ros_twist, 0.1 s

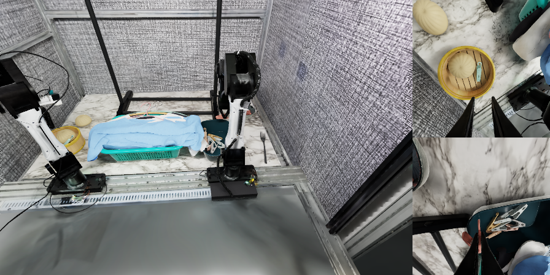R 292 -314 108, -2 -2 -100, -99 11 2, 3. L 207 449 157, 12 -25 -96, -56 -82 14, 26. Camera -496 -160 669, 75 -6 -66, -8 -100 0

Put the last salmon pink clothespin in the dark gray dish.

right_twist: {linear: {x: 0.051, y: -0.040, z: 0.005}, angular: {x: -0.04, y: 0.05, z: 0.70}}
right_gripper: {position: 0.000}
left_twist: {linear: {x: 0.000, y: 0.000, z: 0.000}, angular: {x: 0.00, y: 0.00, z: 0.00}}
left_gripper: {position: 0.026}
